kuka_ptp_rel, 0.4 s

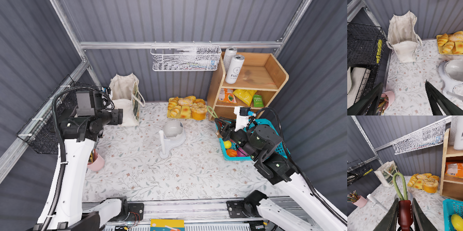R joints 28 49 47 -5 -1 18, 293 -146 334, 87 48 -10, 43 -85 -31, 25. L joints 1 73 90 -57 -6 8, 340 332 340, 77 14 -63, 3 -98 -18, 78. Camera -59 55 792, 64 -1 -77, -2 -100 -1

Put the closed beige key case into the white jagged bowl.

R: PTP_REL {A1 9.06, A2 -0.92, A3 -8.39, A4 9.18, A5 5.36, A6 0.91}
R: GRIP(20.0)
L: PTP_REL {A1 3.68, A2 3.65, A3 10.22, A4 -7.75, A5 2.57, A6 3.38}
L: GRIP(78.0)
